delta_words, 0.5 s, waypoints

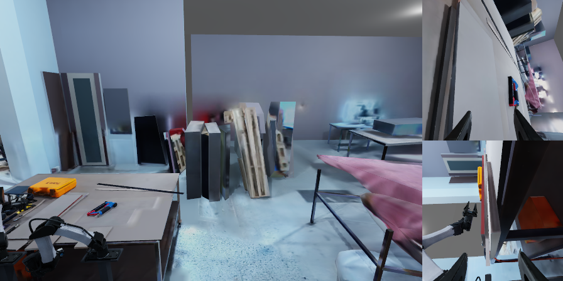R -1102 1028 1069, -50 8 86, 3 100 -8, 55. L -1495 918 1467, 62 27 73, 46 -88 -7, 46. Camera 1041, 0 24 97, 100 0 0

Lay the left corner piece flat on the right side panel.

R right 0 tipaway 0 close 1 L left 4 down 23 near 6 tipnear 3 close 1
